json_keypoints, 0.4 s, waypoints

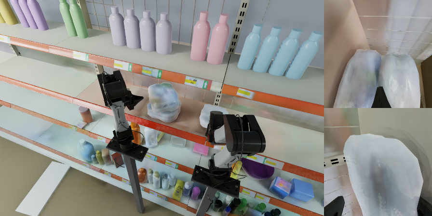R 305 -158 49, 87 8 -49, -49 -2 -87, 90. L 285 281 100, 78 -61 -17, 15 -8 99, 0. Camera -435 -141 811, 67 27 -69, 38 -93 0
{"right": {"points": [200.9, -167.5, 108.1, 332.1, -157.3, 96.7, 277.6, -159.5, 0.8]}, "left": {"points": [191.9, 353.9, 120.0, 286.6, 280.2, 109.8, 283.7, 281.9, 90.1]}}

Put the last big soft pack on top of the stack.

{"right": {"points": [254.0, -161.4, 99.9, 385.2, -147.0, 93.8, 334.5, -152.2, -4.5]}, "left": {"points": [191.8, 353.7, 120.2, 286.5, 280.0, 110.1, 283.6, 281.7, 90.4]}}
